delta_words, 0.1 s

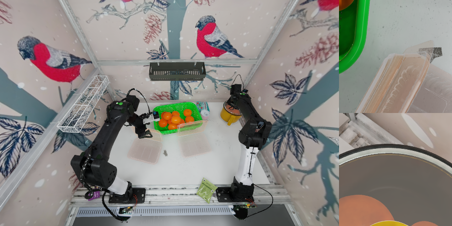R 520 650 619, 54 72 43, 64 -2 -77, 17. L -125 574 350, 45 89 8, 26 -5 -96, 91. Camera 804, -1 77 64, 100 1 0

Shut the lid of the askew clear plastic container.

R left 1 down 1 near 2 tipaway 1 close 7 L left 5 down 25 near 14 tipaway 2 tipright 1 open 1
